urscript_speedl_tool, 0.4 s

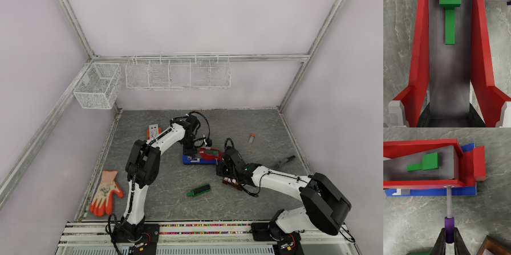R 130 823 394, -36 80 48, 91 41 0, 11. L 4 812 479, 28 96 0, 0 0 -100, 38. Camera 881, -1 78 63, 100 1 0

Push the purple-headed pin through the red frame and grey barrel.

speedl(in_tool([0.008, 0.000, 0.006, 0.00, -0.01, -0.01]), a=5) # right
rq_move(255) # right
speedl(in_tool([-0.002, 0.012, 0.003, -0.05, 0.00, 0.01]), a=5) # left
rq_move(255) # left
